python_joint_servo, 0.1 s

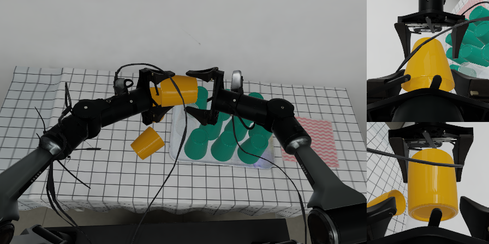R joints 13 90 -67 87 52 10, 375 -37 290, 38 89 -26, 51 4 86, 97. L joints -30 84 -62 -90 25 -18, 370 22 298, 60 -75 -29, -48 -5 -87, 82. Camera 5 10 838, 45 -5 -89, 4 -100 8
right.servo_j([0.225, 1.575, -1.174, 1.523, 0.904, 0.179])
right.gripper.move(0.097)
left.servo_j([-0.522, 1.470, -1.088, -1.576, 0.445, -0.321])
left.gripper.move(0.082)

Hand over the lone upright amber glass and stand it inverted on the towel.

right.servo_j([0.254, 1.562, -1.193, 1.506, 0.857, 0.207])
right.gripper.move(0.057)
left.servo_j([-0.520, 1.483, -1.082, -1.573, 0.435, -0.298])
left.gripper.move(0.041)
